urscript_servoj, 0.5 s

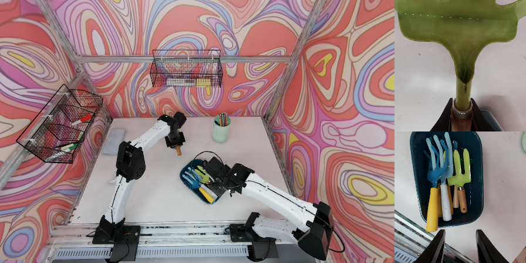R joints 50 64 55 -64 12 5, 176 -150 163, 35 9 -93, 65 -74 17, 44. L joints -30 136 126 -71 -1 -47, 432 55 88, 13 -7 -99, 27 -96 10, 23. Camera -126 -54 899, 64 -1 -77, -1 -100 0
servoj([0.8808, 1.1251, 0.9680, -1.1083, 0.2166, 0.0787]) # right
rq_move(140) # right
servoj([-0.5243, 2.3705, 2.1980, -1.2366, -0.0113, -0.8117]) # left
rq_move(194) # left

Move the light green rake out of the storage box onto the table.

rq_move(142) # right
servoj([-0.5126, 2.4035, 2.1609, -1.1884, 0.0276, -0.7836]) # left
rq_move(235) # left
